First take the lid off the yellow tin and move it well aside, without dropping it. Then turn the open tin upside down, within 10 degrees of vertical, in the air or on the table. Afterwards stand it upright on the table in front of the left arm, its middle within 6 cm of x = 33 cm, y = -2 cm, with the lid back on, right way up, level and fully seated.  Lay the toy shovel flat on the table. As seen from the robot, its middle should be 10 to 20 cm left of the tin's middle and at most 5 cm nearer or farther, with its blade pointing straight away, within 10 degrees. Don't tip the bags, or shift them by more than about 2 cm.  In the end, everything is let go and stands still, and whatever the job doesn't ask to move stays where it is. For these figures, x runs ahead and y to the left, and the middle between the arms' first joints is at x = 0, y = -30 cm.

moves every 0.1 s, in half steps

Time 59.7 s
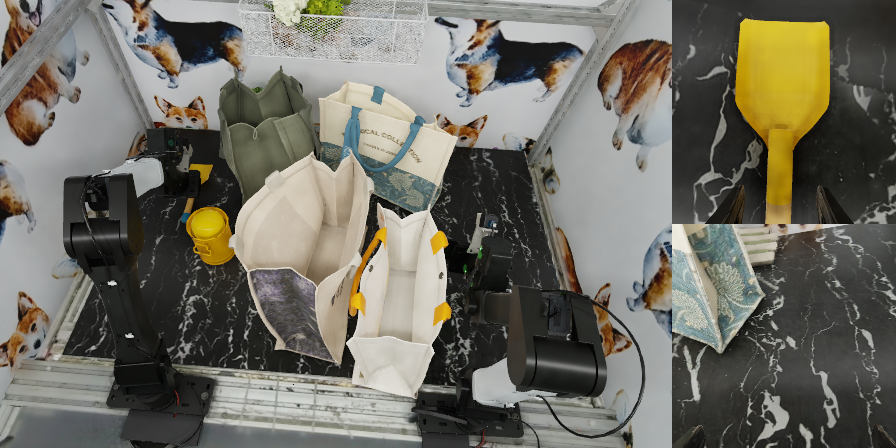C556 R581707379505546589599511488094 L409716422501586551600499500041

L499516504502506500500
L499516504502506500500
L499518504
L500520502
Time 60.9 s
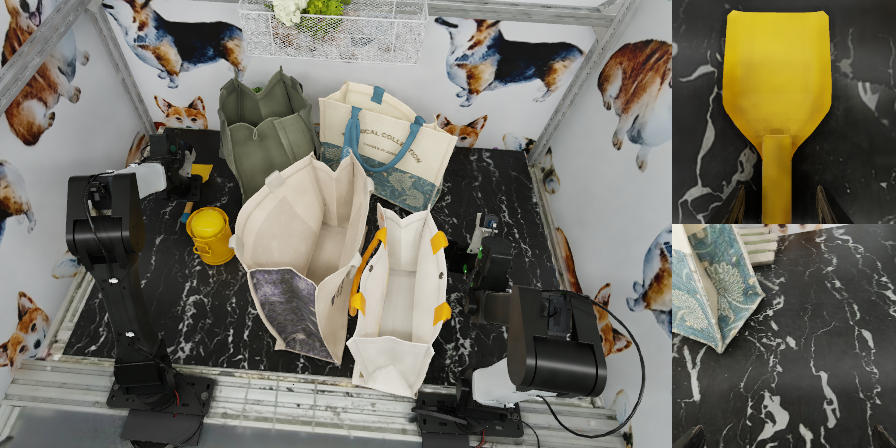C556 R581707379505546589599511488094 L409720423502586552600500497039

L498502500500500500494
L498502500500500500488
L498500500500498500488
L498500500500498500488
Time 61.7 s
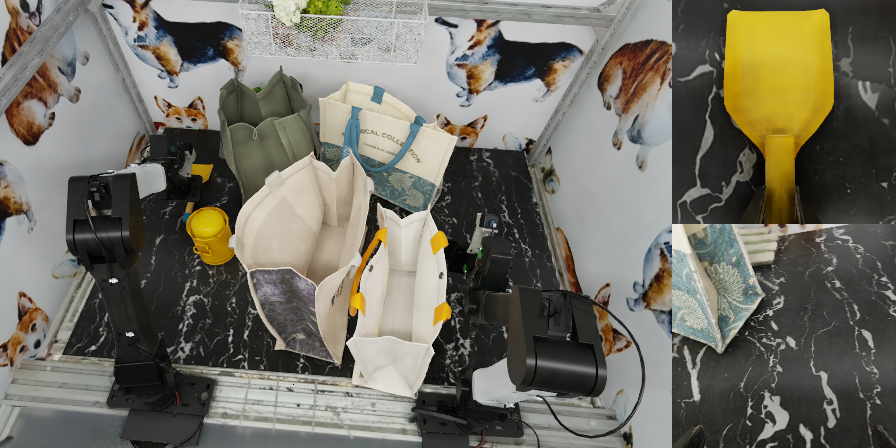C556 R581707379505546589599511488094 L409720423502586552600500497016

L498500500500498500494
L498500500500498500495
L496482497500500500504
L492462497
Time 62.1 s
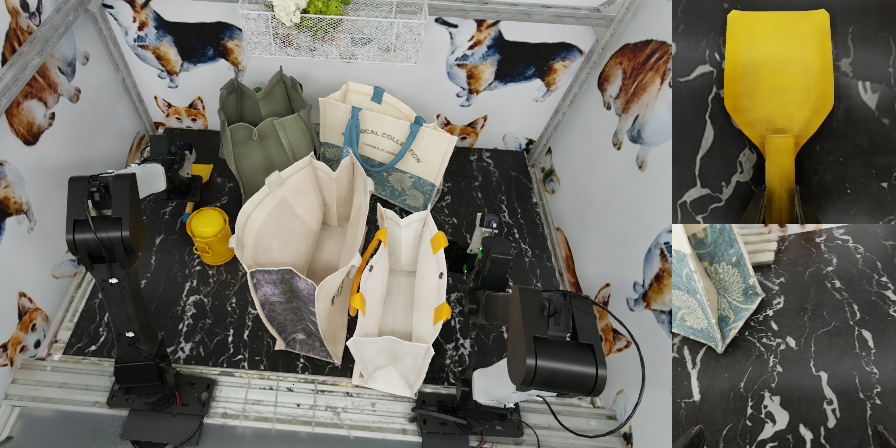C556 R581707379505546589599511488094 L409720423502586552600500497015

L487432490
L483402483
L474392461
L470390448506504501500
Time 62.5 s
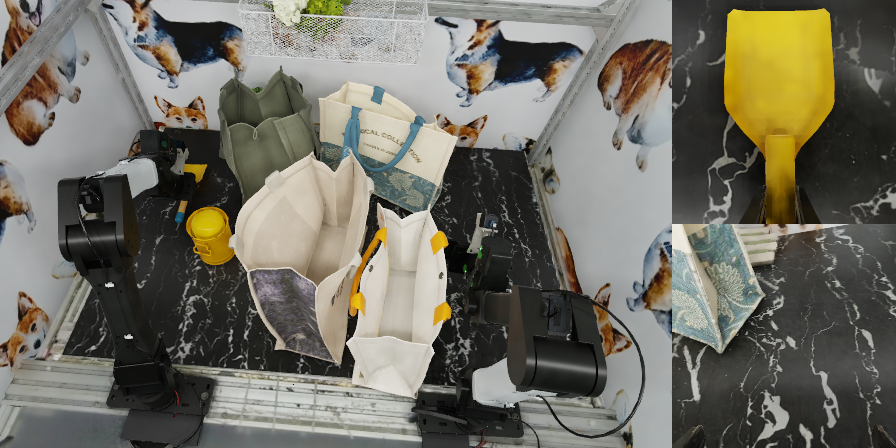C556 R581707379505546589599511488094 L406713419501587549600499498015

L468404438508506501500
L470440422504506501500
L474466415500508500500
L476476413500508500500
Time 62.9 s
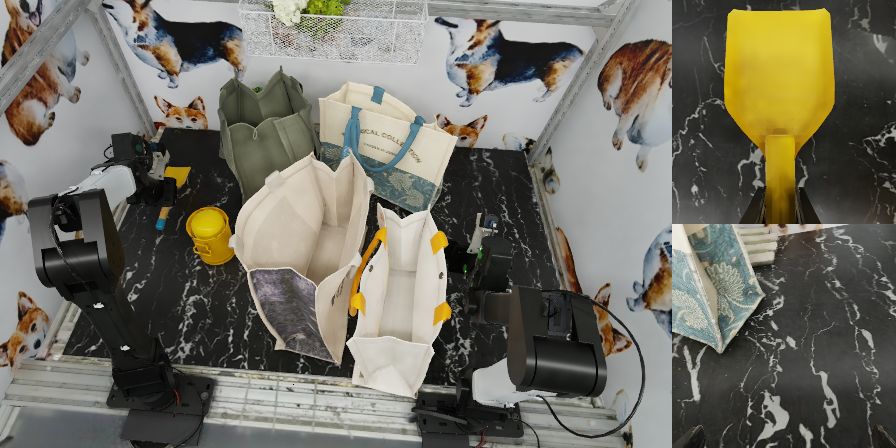C556 R581707379505546589599511488094 L399707406501587549600499499015

L487472443504508501500
L491470446508508501500
L495474442508510499500
L492480426508508499500
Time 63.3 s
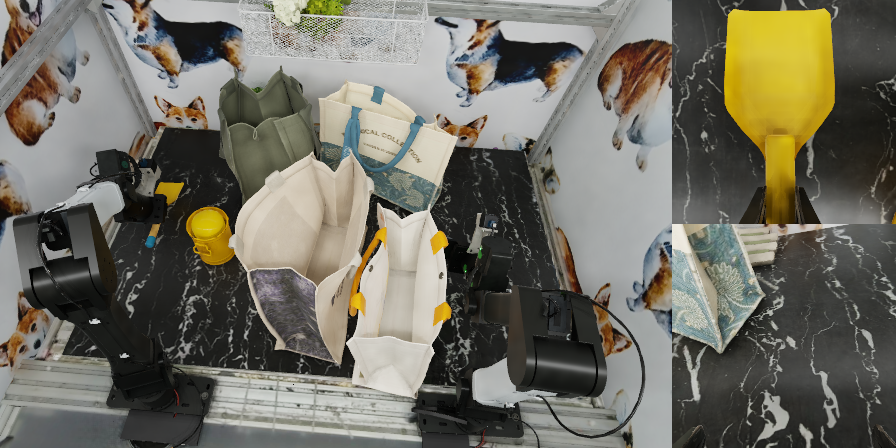C556 R581707379505546589599511488094 L397709394503588547600498498015

L492474452510508502500
L498488461512508502500
L504500466512510502500
L503512458510508502500
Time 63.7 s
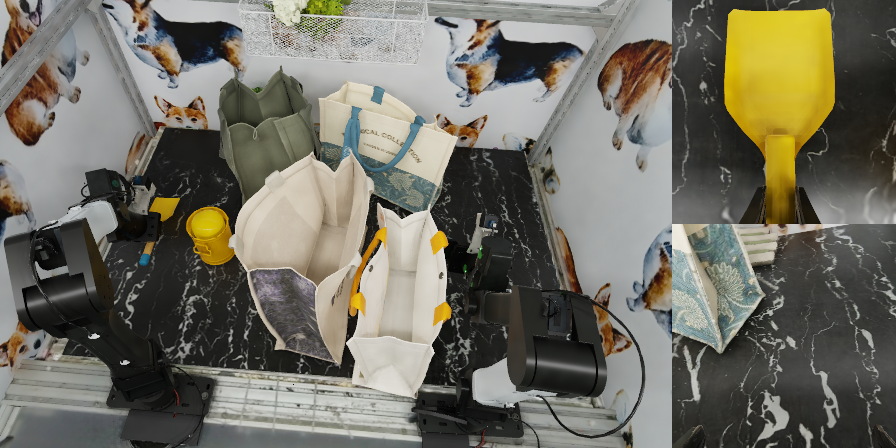C556 R581707379505546589599511488094 L396712384504588547600498497015

L500500476512506502500
L498494498513506504500
L500492512515506505500
L500498512514506502500
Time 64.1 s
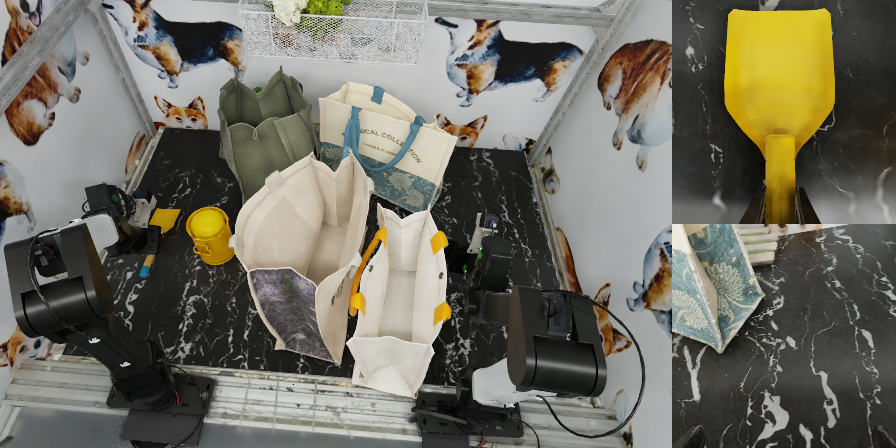C556 R581707379505546589599511488094 L396717381504588547600498496015

L500500510512504502500
L498500510510504502500
L500498510508504501500
L500502510506504501500
